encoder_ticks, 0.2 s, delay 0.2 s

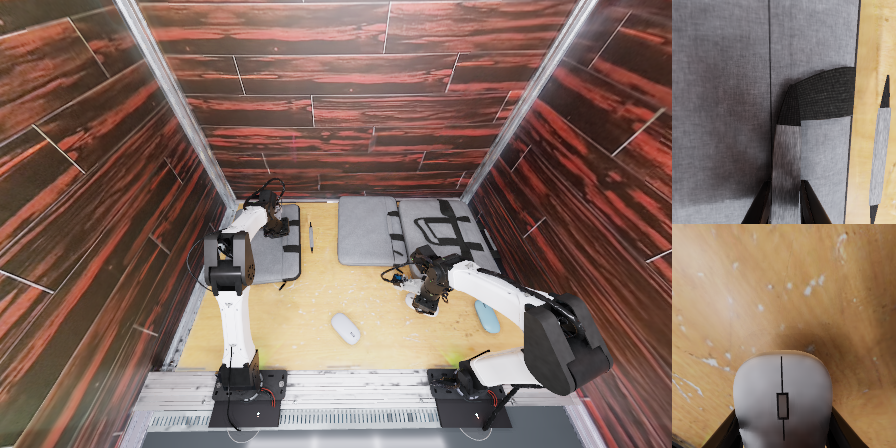R joints 20 87 50 -54 0 -41, 215 -226 50, -2 -1 -100, 87 -49 -1, 56. L joints 0 131 105 -45 10 -9, 515 280 44, 31 -16 -94, 10 -97 20, 18. Camera -46 59 801, 63 0 -78, -1 -100 -1
2278,3033,2612,1431,2052,1582,56,2047,3538,3245,1535,2156,1946,18

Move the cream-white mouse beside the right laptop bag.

2260,3049,2568,1512,2046,1570,51,2047,3548,3257,1515,2164,1950,0
